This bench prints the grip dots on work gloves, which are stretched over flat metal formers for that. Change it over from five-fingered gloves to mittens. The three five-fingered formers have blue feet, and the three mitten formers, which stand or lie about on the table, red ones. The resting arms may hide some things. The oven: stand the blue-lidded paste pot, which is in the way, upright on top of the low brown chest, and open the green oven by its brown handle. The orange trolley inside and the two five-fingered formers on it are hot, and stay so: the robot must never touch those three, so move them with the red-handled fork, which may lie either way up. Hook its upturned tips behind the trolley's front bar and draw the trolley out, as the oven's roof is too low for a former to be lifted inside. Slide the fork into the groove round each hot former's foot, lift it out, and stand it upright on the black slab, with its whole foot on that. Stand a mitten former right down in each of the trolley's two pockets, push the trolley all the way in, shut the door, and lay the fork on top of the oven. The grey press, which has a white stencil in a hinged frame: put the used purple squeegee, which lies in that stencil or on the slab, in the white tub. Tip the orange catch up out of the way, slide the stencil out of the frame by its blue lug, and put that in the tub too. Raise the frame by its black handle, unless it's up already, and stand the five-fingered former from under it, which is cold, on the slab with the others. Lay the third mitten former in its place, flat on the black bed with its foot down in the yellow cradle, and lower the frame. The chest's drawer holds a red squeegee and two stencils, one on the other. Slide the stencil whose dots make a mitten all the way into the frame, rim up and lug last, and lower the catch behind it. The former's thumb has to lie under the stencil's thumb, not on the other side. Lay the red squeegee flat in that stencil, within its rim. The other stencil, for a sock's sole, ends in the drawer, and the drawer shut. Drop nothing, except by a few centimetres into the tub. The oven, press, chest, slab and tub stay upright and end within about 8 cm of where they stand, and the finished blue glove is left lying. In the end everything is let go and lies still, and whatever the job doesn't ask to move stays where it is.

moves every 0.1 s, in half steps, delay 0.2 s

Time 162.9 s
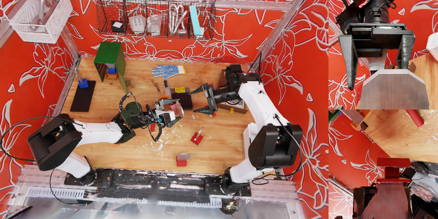C560 R530656351412547503532563429073 L519653343595495529526561425069

R498502493 L494450498513498481490
R500502494 L494450498513498481490
R498502493 L495452496513498481490
R498502493 L494452498513498481490
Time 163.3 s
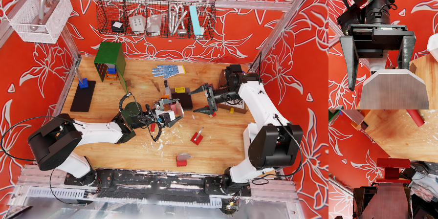C560 R530656351412547503532563429073 L519653343595494529527561425069

R498502493 L495452496513498481490
R498502493 L494452498512498483490
R498502493 L495452496512498483490
R500502494 L494452498512498483490
R500502494 L495452496512498483490
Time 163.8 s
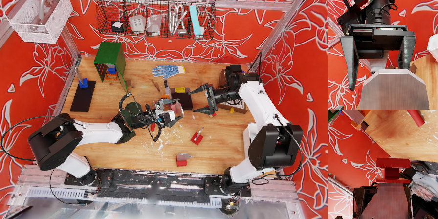C560 R530656351412547503531563429073 L519653343595494529527561426068

R499504496 L494452498512498483490
R500500500500500500500 L500500500500500500490
hold
hold
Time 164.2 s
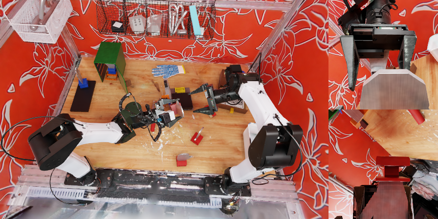C560 R530656351411546502531562428073 L519653343595494529527561425068

L498482499505500493490
L498472499508500490490
L498470499508500490490
L498478499507500492490
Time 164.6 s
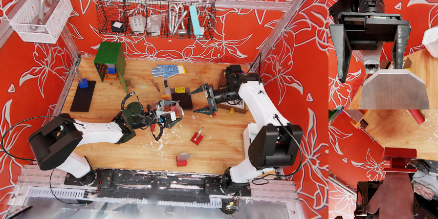C560 R530656351411546502531562428073 L519656343596499529524560423068

L500492500503500497490
L501498498501500498490
L501496498
L500488500
L500480500505500493490
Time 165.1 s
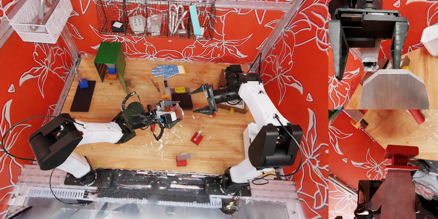C560 R530656351411546502531562428073 L519658343596501529523559422068

L500476500505500491490
L500476500505500491490
L500474500507500492490
L500472500507500492490
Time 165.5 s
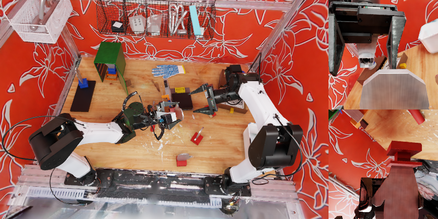C560 R530656351411546502531562428073 L519659343596503529522558422068

L500472500508500490490
L500470500508500490490
L500468500508500488490
L500468500508500488490
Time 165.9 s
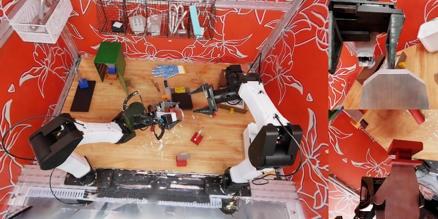C560 R530656351411546502531562428073 L519660343595505529521558421068

L501468498508500488490
L501468498508500488490
L500468500508500488490
L499468502508500488490
L500468500508500488490
L501468498508500488490
L501466498508500488490
L500468500508500488490
L499468502508500488490
L500468500508500488490
L500468500508500488490
L501466498508500488490
L500466500510500489490
L500466500510500489490
L500466500510500489490
L500466500510500489490
L500466500510500489490
L500468500508500488490
L500470500508500490490
L500478500506500494490
L500484500504500495490
L500484500
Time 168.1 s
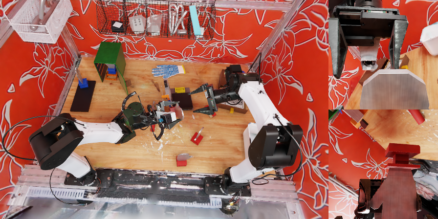C560 R530656351411546502531562428073 L519658343596501529523559422069

L500484500504500495490
L500484500
L500486500
L500486500
L501486498
L501488498
L500488500
L499488502
L500488500
L500488500
L500488500
L500488500
L500488500
L498476499507500492490
L498466499508498488490
R500502500 L498458499511498487490
L496458499511498487490
L496460499511498487490
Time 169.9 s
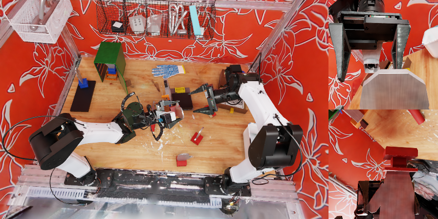C560 R530656351411546502531562428073 L519656343596498529524559423069

R501504498 L496458499511498487490
R501504498 L496458499512498485490
R501504498 L496458499511498487490
L496462499508498488490
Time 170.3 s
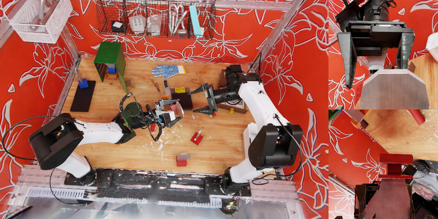C560 R530656351411546502531562428073 L519653343595494529527561425069

L496470499507498492490
L497474501507498492490
L497476501505498493490
L497478501505498493490
